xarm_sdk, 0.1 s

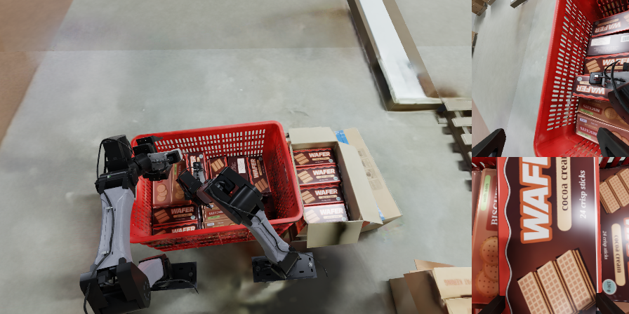R 345 95 233, 50 14 -86, 8 -99 -11, 73. L 350 165 540, 66 -44 -60, -73 -19 -66, 91. Camera -86 -44 1294, 47 -2 -88, -7 -100 -1
right.set_servo_cartesian([344.6, 95.5, 232.9, -172.6, -30.4, 0.8])
right.set_gripper_position(679)
left.set_servo_cartesian([349.8, 165.0, 540.4, -132.4, -26.7, -101.5])
left.set_gripper_position(845)

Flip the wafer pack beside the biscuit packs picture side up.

right.set_servo_cartesian([341.4, 83.6, 227.4, -176.3, -30.4, 1.2])
right.set_gripper_position(630)
left.set_servo_cartesian([352.3, 166.7, 544.6, -132.1, -26.8, -101.0])
left.set_gripper_position(850)
